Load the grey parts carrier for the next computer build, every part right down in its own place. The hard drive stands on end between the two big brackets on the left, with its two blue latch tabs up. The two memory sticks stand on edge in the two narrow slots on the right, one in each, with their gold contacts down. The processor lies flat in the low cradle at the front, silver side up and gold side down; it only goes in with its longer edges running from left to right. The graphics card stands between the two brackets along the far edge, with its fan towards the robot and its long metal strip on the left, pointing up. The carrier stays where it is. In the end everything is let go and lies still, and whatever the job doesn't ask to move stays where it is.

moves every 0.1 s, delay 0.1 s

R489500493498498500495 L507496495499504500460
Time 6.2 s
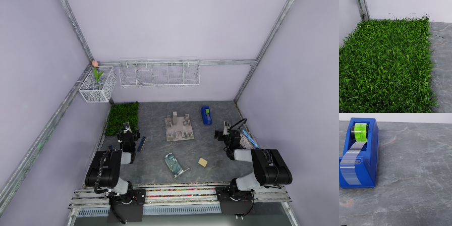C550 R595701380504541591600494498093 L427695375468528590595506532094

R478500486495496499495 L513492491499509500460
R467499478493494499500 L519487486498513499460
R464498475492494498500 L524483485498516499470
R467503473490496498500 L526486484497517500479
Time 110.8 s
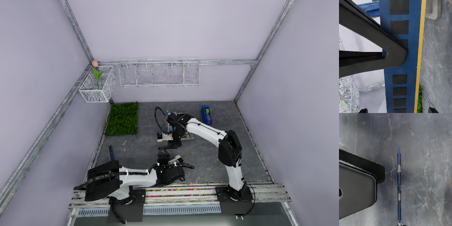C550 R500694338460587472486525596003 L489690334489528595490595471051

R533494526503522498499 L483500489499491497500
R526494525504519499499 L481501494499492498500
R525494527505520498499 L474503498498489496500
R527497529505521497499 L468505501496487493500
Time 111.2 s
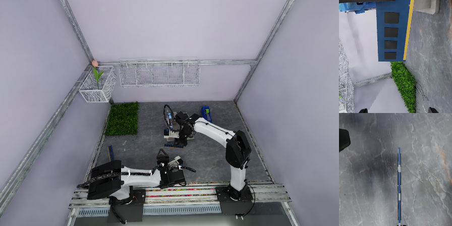C550 R509694343458588478504526597003 L487689331485529594496595470051

R533500531504525496499 L463507505494483489500
R536499536505528495499 L460507507493481485500
R533497537506528495499 L459508506492480484500
R530497536506528495499 L459511505491481484500
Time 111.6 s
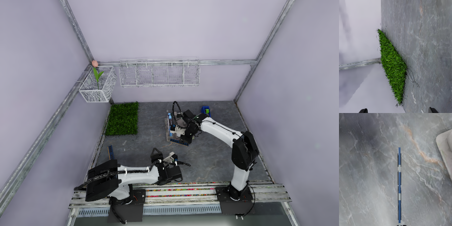C550 R518694350458590489528524593003 L477689333473535590512594468051

R528498536506528495499 L458514504490481485500
R527499536505529494499 L457516503489482485500
R524498536505529494499 L459517502489482485500
R522498536506530494499 L461517502489483485500
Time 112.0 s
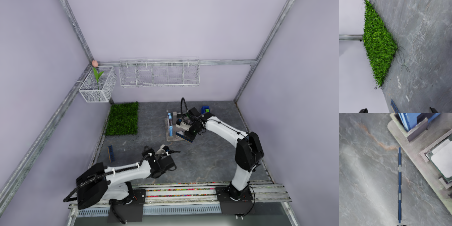C550 R527695359463593503555519581003 L462690336461547579539586468051

R519497536506530494499 L464518503489484485500
R517496537506530494499 L466518503488485484500
R514496539506530495499 L468518503488485484500
R511496542507531495499 L470518504489486484500
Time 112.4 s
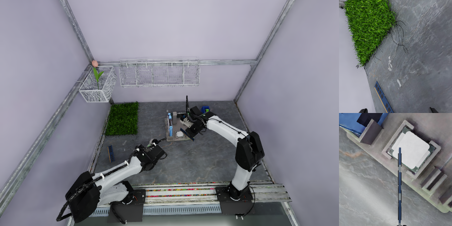C550 R531695364470595513573514567003 L450692338454558567557577472051

R508500543506531494499 L471518504489487483500
R507504541505532493499 L473516506490487482500
R505504539505531493499 L474513507491487481500
R506504536504531492499 L477511509492488481500
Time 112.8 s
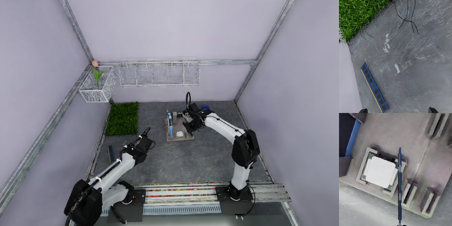C550 R532694374479595524589508544003 L437697339451571551573565480051

R504509533504528493499 L478509512493488480500
R503515530503524493499 L478510513493488480500
R504528526502519494499 L478510513493488480500
R504536526502514495499 L478510513494488480500
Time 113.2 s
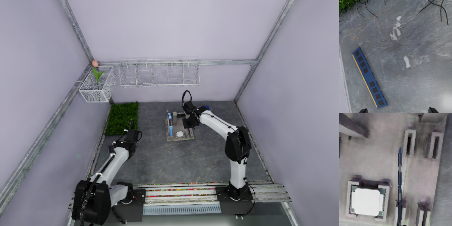C550 R532697383491595529598503519003 L424699341456583534587548495051

R503527520503509496499 L478510512494488480500
R502515518505505497499 L477511510493487480500
R502505515505504498499 L477511509492487479500
R503503513505503498499 L477511508492486479500
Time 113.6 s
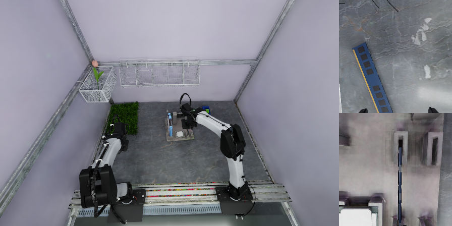C550 R532703385495596529599502514003 L413701345466591523594533511051

R503503511504502498498 L477511506492486479500
R503503511504502497498 L478511505492486479500
R503504509503502497498 L480511503492486480500
R502504506 L485511502493487481500
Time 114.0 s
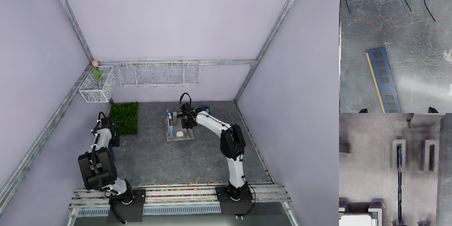C550 R532704387496595531599500512003 L402703349478597512595519526051

R501502504 L490510500494489483500
R500499503 L499508498495493487500
R499497502 L500507497496494488500
R499497502 L500506497496494489500
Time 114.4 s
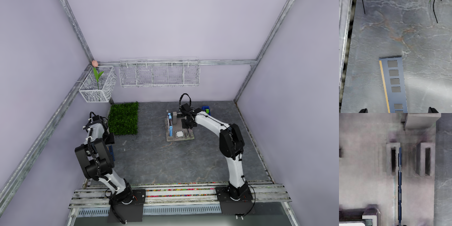C550 R533705388498595532599498511003 L397704350486599507594511533051

R499498501 L497507498496493489500
L497507498496493490500
L499507498496494490500
L500507498496494490500
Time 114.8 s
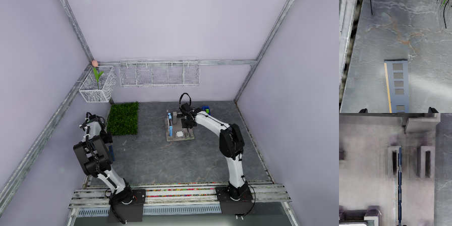C550 R532704388498595533599498511003 L394705350491599505592507538051

L499507498496494490500
L501507497497495491500
L504506496497497492500
L507505496498498493500
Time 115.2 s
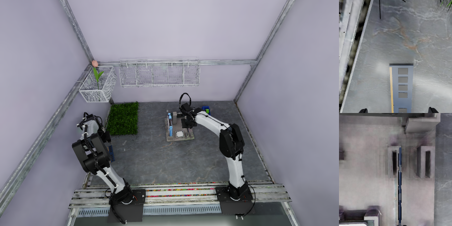C550 R532704388498595533599498511003 L392705351494600503591504542051

L507505497498498494500
L506506497498498494500
L506506497498499495500
L505505498499499496500
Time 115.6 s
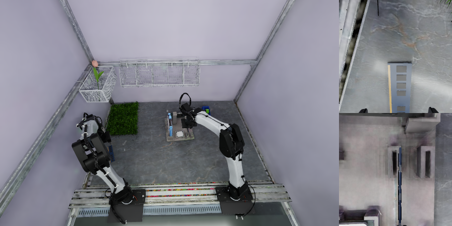C550 R532704388498595533599498511003 L392705350497600502590502543051

L503503498499499497500
L502501499
hold
hold
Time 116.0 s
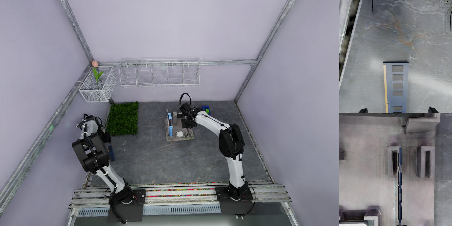C550 R532704388498595533599498511003 L393706350500600501590500544051

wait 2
R498503498 L499511501
R497505497499499501498 L499521501
R498507497 L499527500
R497509496 L500529499
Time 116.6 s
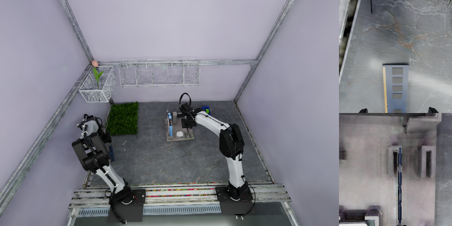C550 R532704388497595532599499511003 L393710350500600500590499544051

R497511496 L499524501
R497510496 L498520502
R496509496 L498517502
R497508496 L499514500
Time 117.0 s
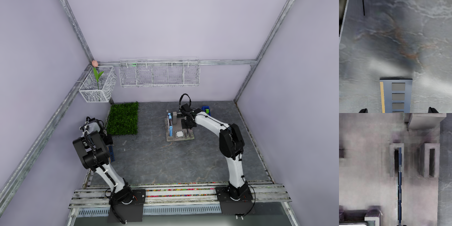C550 R532706388497595532599499512003 L393715350501600500590499544051

R497506497 L500513499
R498505497 L500514498
R498505498 L501515498
R498505497 L501516497
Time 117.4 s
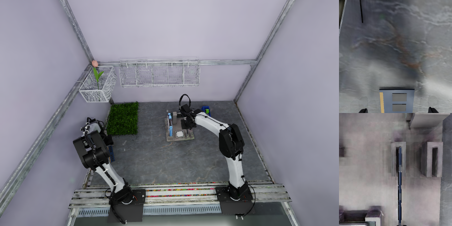C550 R531707388497595532599500512003 L393718351500600501590499544051

R498504498 L501512498
R499503498 L501509498
L501506498
L501506497
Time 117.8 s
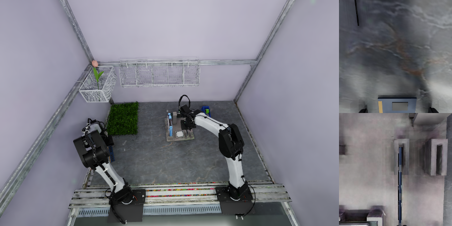C550 R531707387496595532599500512003 L393719351500600501590500544051

L501506497
L501506497
L501505497
L501503498
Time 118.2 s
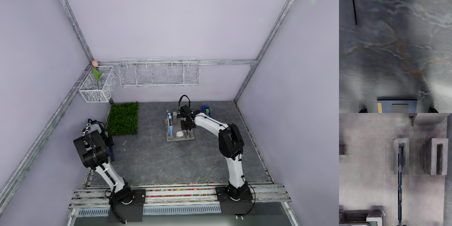C550 R531708387496595532599500512003 L393720351500600501590499544051

L500503498
L500503498
L500503498
L500503498
L501503498
L500503498
L500503498
L500503498
L500503498
R502500501 L500503498500501500460
R505500503500502500498 L500503498500501500460
R504500503 L502503498500501499467
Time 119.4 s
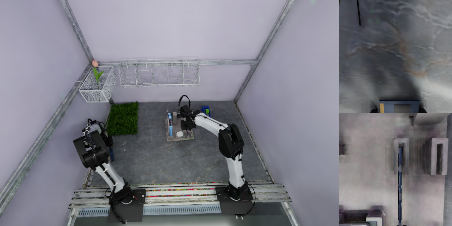C550 R531708387497595532599500512003 L393720351499600502590500544029

R503500502 L502503498500501499471
R502500501 L503503498499501499471
R502500502 L503503498499501499471
R502500502 L503503498
R502500502 L502503498
R502500502 L502503498
R502500502 L502503498
R502499501 L502503498
